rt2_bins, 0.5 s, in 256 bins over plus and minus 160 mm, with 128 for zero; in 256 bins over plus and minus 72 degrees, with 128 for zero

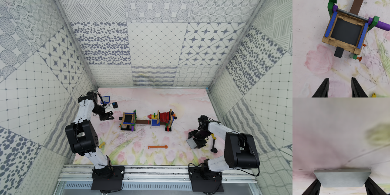R 191 -275 15, -11 24 -96, -91 -41 0, 69. L 333 317 151, 14 -48 -86, -95 -31 2, 37. Camera -95 65 906, 62 1 -78, 1 -100 0

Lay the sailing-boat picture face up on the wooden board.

0 152 133 147 130 116 130 174 139 103 144 121 114 118 147
